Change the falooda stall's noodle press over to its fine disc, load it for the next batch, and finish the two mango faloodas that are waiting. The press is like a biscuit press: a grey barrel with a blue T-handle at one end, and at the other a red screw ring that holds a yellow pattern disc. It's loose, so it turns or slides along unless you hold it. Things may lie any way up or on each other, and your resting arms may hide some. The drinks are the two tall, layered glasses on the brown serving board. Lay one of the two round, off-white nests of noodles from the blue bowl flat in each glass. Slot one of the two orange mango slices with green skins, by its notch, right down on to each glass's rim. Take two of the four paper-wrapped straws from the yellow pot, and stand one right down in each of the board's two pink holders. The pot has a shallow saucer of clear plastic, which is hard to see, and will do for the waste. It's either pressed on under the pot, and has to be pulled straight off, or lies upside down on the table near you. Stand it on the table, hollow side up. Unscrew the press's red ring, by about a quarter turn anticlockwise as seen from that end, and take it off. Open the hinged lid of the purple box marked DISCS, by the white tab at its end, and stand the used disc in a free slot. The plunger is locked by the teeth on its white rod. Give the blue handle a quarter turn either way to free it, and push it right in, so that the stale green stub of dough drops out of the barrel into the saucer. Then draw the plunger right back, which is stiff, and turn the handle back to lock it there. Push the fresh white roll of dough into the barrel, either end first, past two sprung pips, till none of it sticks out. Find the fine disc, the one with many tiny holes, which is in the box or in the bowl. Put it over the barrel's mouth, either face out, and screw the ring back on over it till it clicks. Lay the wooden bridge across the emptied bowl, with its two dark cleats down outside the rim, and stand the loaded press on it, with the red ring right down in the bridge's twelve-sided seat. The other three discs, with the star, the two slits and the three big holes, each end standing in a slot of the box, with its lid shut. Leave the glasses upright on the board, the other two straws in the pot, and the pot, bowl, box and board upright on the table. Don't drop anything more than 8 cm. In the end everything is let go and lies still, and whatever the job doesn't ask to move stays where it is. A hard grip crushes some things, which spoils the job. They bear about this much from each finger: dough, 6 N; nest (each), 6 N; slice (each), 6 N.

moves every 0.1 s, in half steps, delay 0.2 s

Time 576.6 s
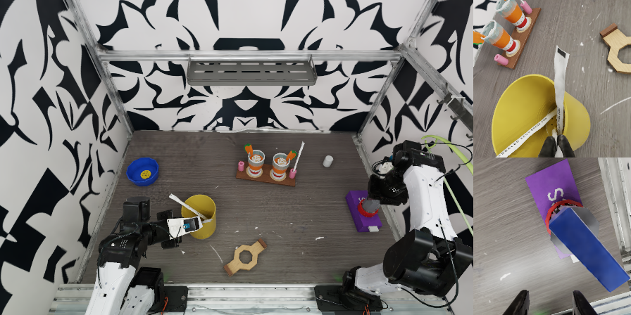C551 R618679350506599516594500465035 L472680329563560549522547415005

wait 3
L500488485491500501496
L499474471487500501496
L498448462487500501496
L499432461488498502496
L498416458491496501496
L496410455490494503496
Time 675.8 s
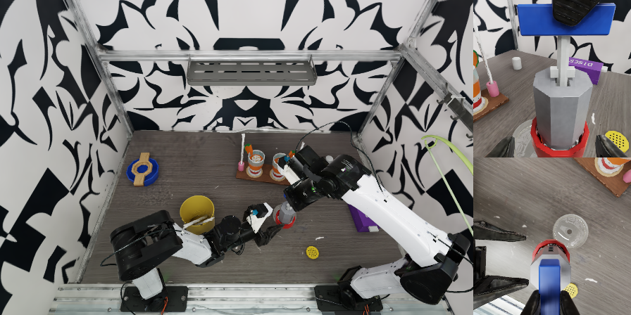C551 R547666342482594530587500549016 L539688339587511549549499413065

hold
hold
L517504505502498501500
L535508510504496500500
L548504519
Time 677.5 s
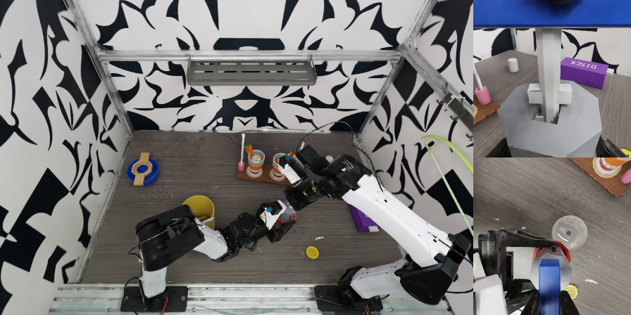C551 R547666343482593531587501549015 L549691343586512550550500413065

L501496503
L501496503
hold
hold
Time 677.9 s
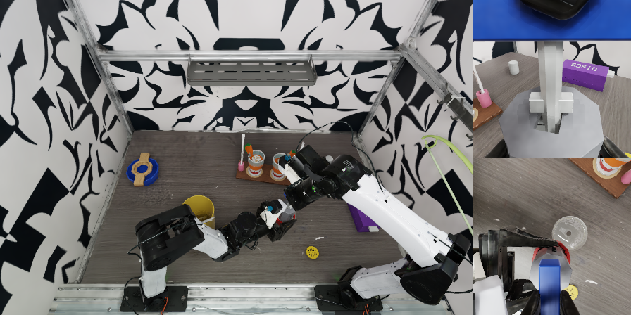C551 R547666343482593531587501549016 L549690344586511550550500413065

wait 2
L500500500500500500460
L500500500500500500460
L501498496500500500460
L501498498500500500460
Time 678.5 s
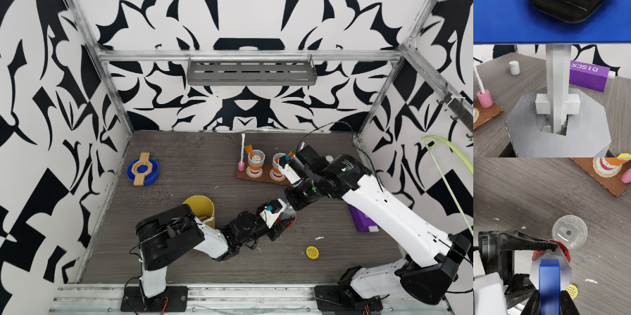C551 R547666343482593531587501549016 L549690344586511550550501414051

L501498498500500500460
hold
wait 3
L498498499500498500514
L498498499501498498507
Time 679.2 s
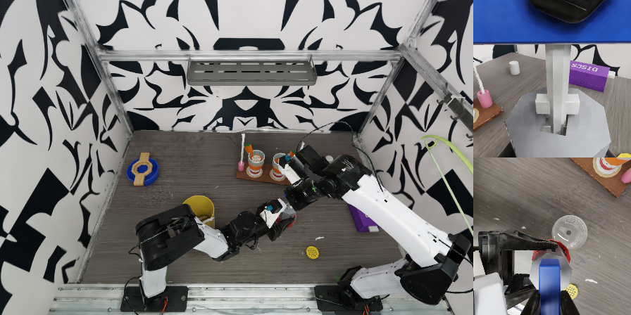C551 R547666343482593531587501549015 L549690344586511550550501413051

R498500499501494498490 L497500501500498500505
R495500496500490500490
R495500496500482500490 L500498500
R496500499500474500490 L500496500
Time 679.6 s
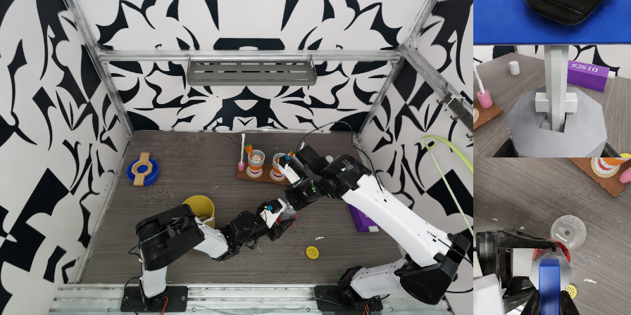C551 R547667343483593531587500549015 L549690344586510550550501413057

R496500499500470500490
R494500498499470502490
R494498498499474504490
R494498500499478504490
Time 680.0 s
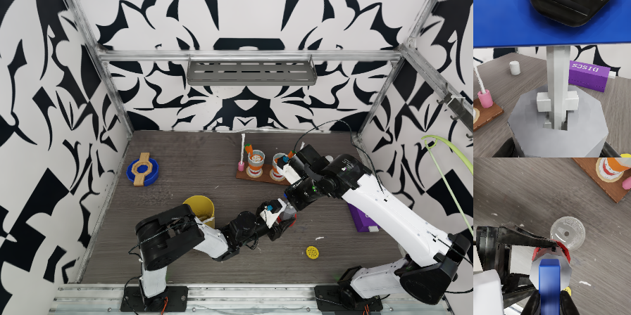C551 R547667343482594530583498556015 L549690344586510550550501414057

R492498499498484506490
R493498497498488506490
R491498496498492506490
R491498496498494506490
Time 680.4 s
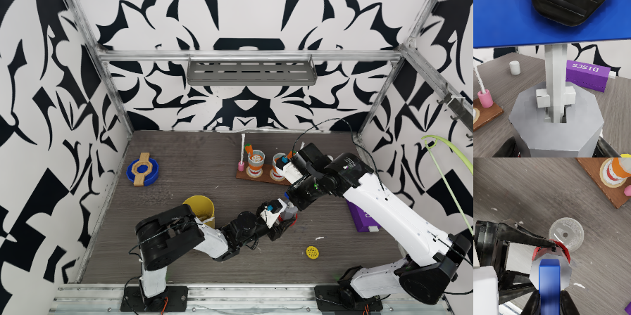C551 R548667343481594529578497562016 L549690344586511550551501414057

R493498497498494506490 L500496500
R492498499498496506490 L500496500
R496498500
R496498500
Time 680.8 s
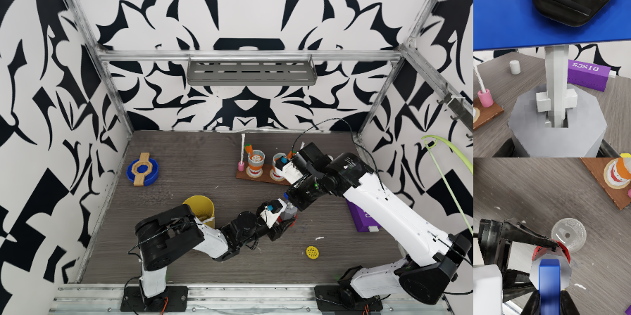C551 R547667343479594528577498564016 L549690344586511551551501414057

R497498501
hold
hold
hold
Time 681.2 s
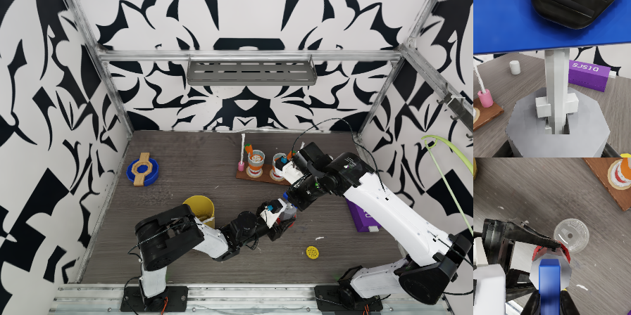C551 R547667343478594527576500565016 L549690344586511551551501414057

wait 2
L500498500501500498460
L500498500501500498460
L500498500501502498460
L501498498501502498460
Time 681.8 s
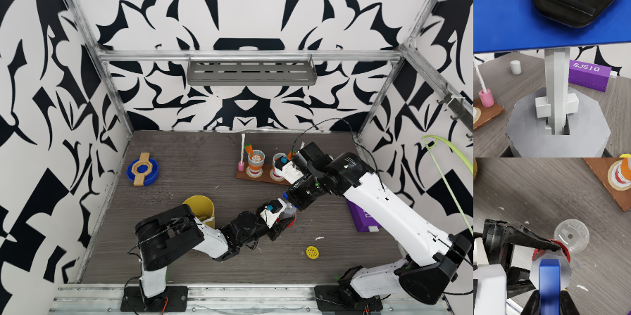C551 R547667343477594527576500565016 L549690344585511551551501414048

L501498498501502498460
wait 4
R502500501500516500490
R504498501500532500490 L501496498
R503500499500536500490
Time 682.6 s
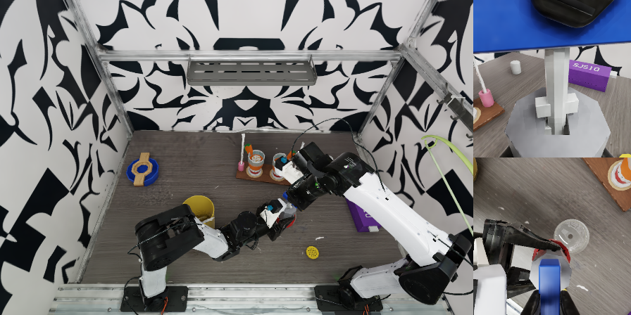C551 R547667343477594527576500565015 L549690344585511551551501414048

R501500498500532500490
R501500498500522500490
R502500501500516500490
R502500501500510500514
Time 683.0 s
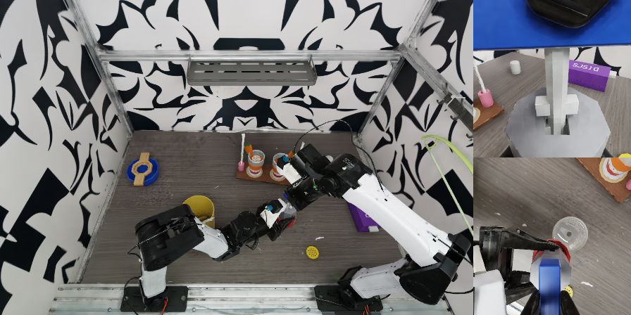C551 R547667343481594529583500555015 L549690344586511551551501414048

R500500500500508500513
R500498500500506500512
R503500497
R503502497 L497506503
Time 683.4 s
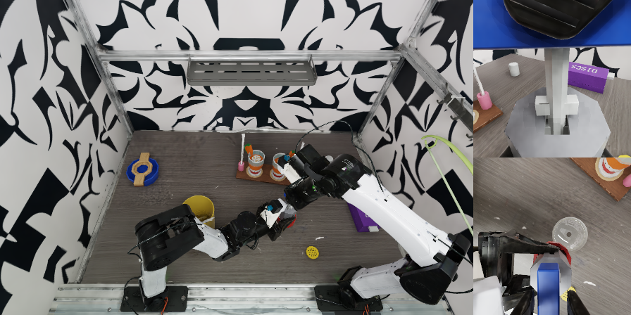C551 R547666343481593531586501551027 L550689344586510550550501413048

R504504495 L497508503
R509508489496498494500 L497506503
R514512482492498493500 L497506501
R519494475490498492500 L497506501
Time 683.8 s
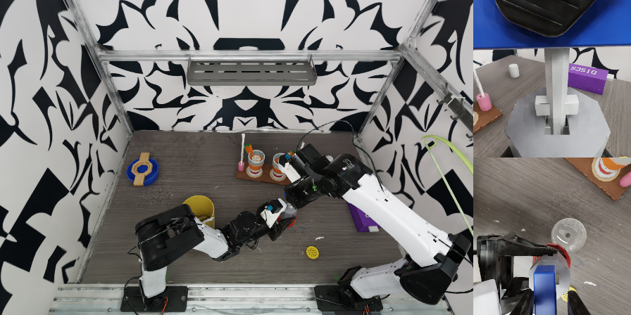C551 R547666344482593532587500549028 L550689344586509550550501413048

R522476468490498492500 L497506501
R507446477497502503500 L499506502
R493430484502506512500 L500506500
R522450515502532522500 L499510502
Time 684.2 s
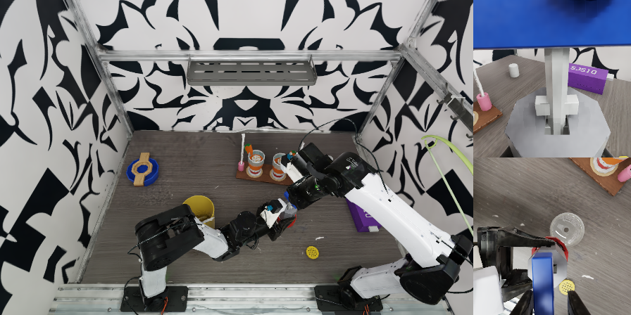C551 R548663342483594531587500549028 L550689344586509550550501413048

R556476542499556530500 L498516499498500506490
R588508559495574535500 L502490501497500503490
R595516564498582538500 L504464500497502501490
R592536556499580540500 L512426492493508497490
